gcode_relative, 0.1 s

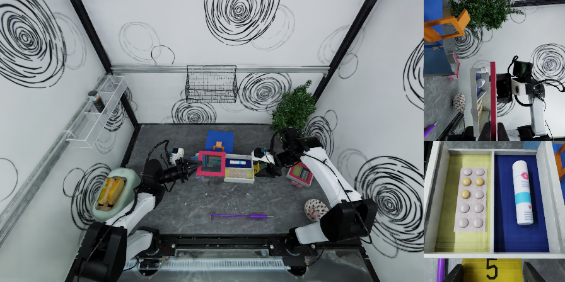R 261 -149 227, 5 68 -73, 100 -7 0, 56. L 271 104 253, 36 -93 0, -5 -2 100, 5. Camera -126 52 888, 64 0 -77, 0 -100 1

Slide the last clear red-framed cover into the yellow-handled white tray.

T1 G91 G1 X0.0 Y0.0 Z0.0 A0.0 B0.0 C0.0 S41.2
T2 G91 G1 X0.1 Y0.0 Z-2.7 A0.1 B0.5 C0.0 S0.0
